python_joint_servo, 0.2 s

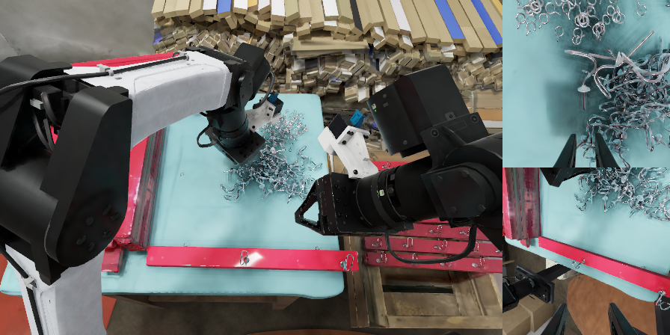R joints 21 66 55 -61 -26 19, 196 -78 176, 12 51 -85, 13 -86 -50, 41. L joints -27 122 89 -52 3 19, 372 32 37, 6 -9 -99, -72 -69 2, 19. Camera 56 5 569, 48 1 -88, 1 -100 0
right.servo_j([0.359, 1.147, 0.966, -1.062, -0.447, 0.338])
right.gripper.move(0.041)
left.servo_j([-0.466, 2.126, 1.558, -0.910, 0.060, 0.331])
left.gripper.move(0.019)

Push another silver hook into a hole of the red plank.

right.gripper.move(0.042)
left.servo_j([-0.472, 2.116, 1.576, -0.866, 0.064, 0.332])
left.gripper.move(0.020)
